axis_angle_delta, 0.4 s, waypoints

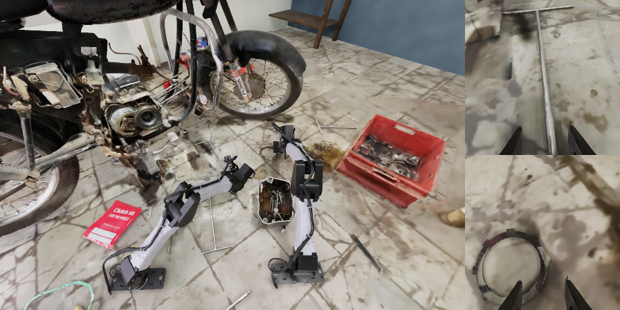R 622 -353 68, 63 -5 -77, -6 -100 1, 38. L 480 -37 42, 79 29 -53, 31 -95 -5, 41. Camera -117 -55 872, 65 -2 -76, -3 -100 0

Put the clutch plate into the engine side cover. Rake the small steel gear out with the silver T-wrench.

right position: 0.8 -0.2 -5.3; rotation: 0.14 0.99 -0.01 1.7; gripper: 3.9
left position: 0.9 -0.5 -3.1; rotation: -0.52 -0.27 0.81 5.9; gripper: 3.6
